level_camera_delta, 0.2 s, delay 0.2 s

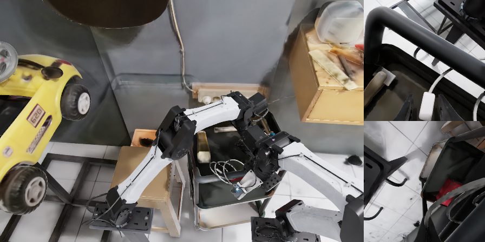R 195 809 355, -6 100 3, -56 -6 82, 2. L 231 819 461, 45 74 -49, -72 -2 -69, 35. Camera 887, -5 79 61, 100 6 0

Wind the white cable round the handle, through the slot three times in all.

R500500500500500500498 L500498501501500500499
